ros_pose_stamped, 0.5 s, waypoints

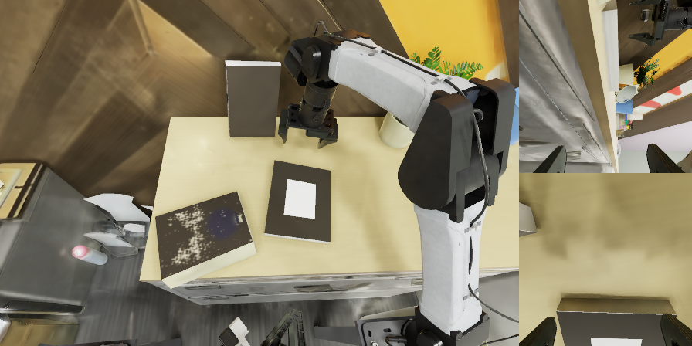R 427 -152 70, 2 1 -100, -20 -98 -2, 85. L 52 -82 9, 90 -44 -8, 4 -9 100, 67. Camera 47 3 558, 51 -7 -85, -7 -100 4
right_pose: {position: {x: 0.4270, y: -0.1517, z: 0.0704}, orientation: {x: -0.995, y: 0.101, z: -0.009, w: 0.007}}
right_gripper: {position: 0.0852}
left_pose: {position: {x: 0.0516, y: -0.0818, z: 0.0093}, orientation: {x: 0.634, y: 0.370, z: 0.376, w: 0.565}}
left_gripper: {position: 0.0667}

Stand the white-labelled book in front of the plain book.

right_pose: {position: {x: 0.4198, y: -0.1539, z: 0.0238}, orientation: {x: -0.995, y: 0.097, z: 0.011, w: -0.002}}
right_gripper: {position: 0.0857}
left_pose: {position: {x: 0.0534, y: -0.0780, z: 0.0172}, orientation: {x: 0.626, y: 0.382, z: 0.365, w: 0.573}}
left_gripper: {position: 0.0672}
